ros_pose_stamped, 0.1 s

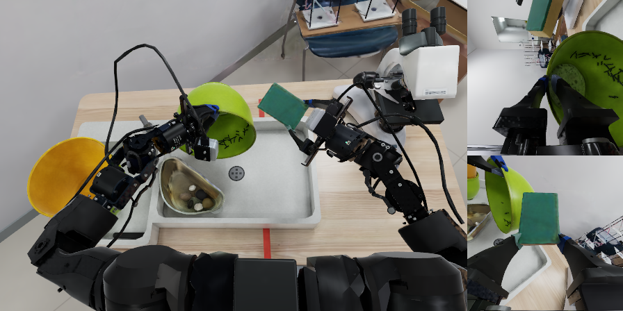R 374 -67 276, 68 69 -24, 71 -56 41, 55. L 380 111 298, 68 -68 -27, -25 13 -96, 5. Camera -4 10 864, 43 9 -90, 2 -100 -9
right_pose: {position: {x: 0.3740, y: -0.0668, z: 0.2760}, orientation: {x: -0.642, y: -0.454, z: -0.608, w: 0.107}}
right_gripper: {position: 0.0549}
left_pose: {position: {x: 0.3804, y: 0.1114, z: 0.2977}, orientation: {x: -0.337, y: 0.723, z: -0.566, w: 0.207}}
left_gripper: {position: 0.0047}

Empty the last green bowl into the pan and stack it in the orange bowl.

right_pose: {position: {x: 0.3821, y: -0.0672, z: 0.2700}, orientation: {x: -0.623, y: -0.451, z: -0.630, w: 0.106}}
right_gripper: {position: 0.0134}
left_pose: {position: {x: 0.3734, y: 0.1083, z: 0.3018}, orientation: {x: -0.273, y: 0.767, z: -0.544, w: 0.204}}
left_gripper: {position: 0.0000}
